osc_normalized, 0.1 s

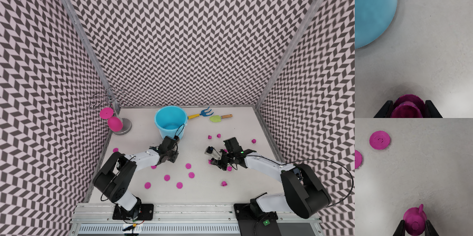R 248 -127 54, 22 54 -81, 92 -38 -1, 22. L 309 110 43, 46 -27 -84, -50 -87 0, 34. Camera -102 65 887, 64 2 -77, 0 -100 -2

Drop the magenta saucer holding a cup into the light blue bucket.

[-0.011, 0.020, 0.020, -0.004, 0.053, -0.015, 0.66, -0.009, 0.000, 0.036, 0.000, 0.000, 0.000, 0.41]
